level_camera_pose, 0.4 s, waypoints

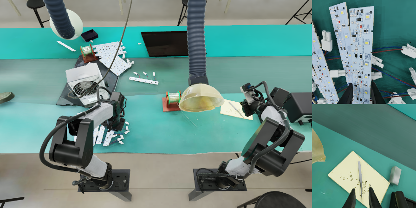R 436 718 494, -10 66 74, 90 -26 35, 17. L -230 812 401, -20 97 12, 95 22 -22, 24. Camera 842, -1 83 56, 100 1 0
R609680374490566574590474535017 L443703350480597512595522478024

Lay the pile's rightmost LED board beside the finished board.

R609680374490566574589473536019 L444695351480597513595523478018
